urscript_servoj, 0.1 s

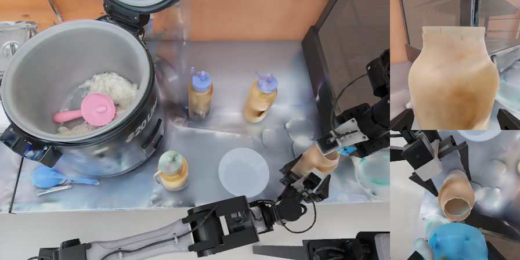R joints -2 87 64 -67 1 -111, 254 -312 293, -1 0 -100, 94 34 -1, 56. L joints -78 181 114 71 -35 1, 236 -301 122, 73 -68 6, -68 -73 1, 92. Camera 36 70 885, 40 -3 -92, -3 -100 2
servoj([-0.0283, 1.5165, 1.1149, -1.1694, 0.0121, -1.9446]) # right
rq_move(99) # right
servoj([-1.3535, 3.1539, 1.9983, 1.2348, -0.6141, 0.0195]) # left
rq_move(1) # left

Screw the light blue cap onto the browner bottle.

rq_move(211) # right
servoj([-1.3480, 3.2159, 2.1099, 1.1586, -0.6597, 0.0443]) # left
rq_move(0) # left
